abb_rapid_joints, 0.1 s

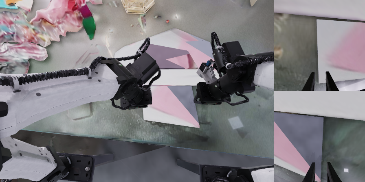R joints 12 95 52 -46 -14 5, 255 -185 31, -3 24 -97, 11 -96 -24, 19. L joints -43 102 60 -37 8 -52, 232 27 32, 4 -23 -97, 12 -97 23, 19. Camera 71 9 556, 37 7 -93, 7 -100 -5
T_ROB_R: MoveAbsJ [11.8,94.9,52.1,-45.6,-13.7,5.5], vmax, fine, tool0;
T_ROB_R: g_MoveTo 19.3;
T_ROB_L: MoveAbsJ [-43.5,102.3,60.3,-37.4,7.9,-51.5], vmax, fine, tool0;
T_ROB_L: g_MoveTo 19.0;

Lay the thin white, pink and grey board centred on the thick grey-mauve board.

T_ROB_R: MoveAbsJ [12.7,96.7,51.8,-43.1,-13.6,6.9], vmax, fine, tool0;
T_ROB_R: g_MoveTo 20.1;
T_ROB_L: MoveAbsJ [-43.7,103.7,59.8,-35.5,8.0,-51.8], vmax, fine, tool0;
T_ROB_L: g_MoveTo 19.9;
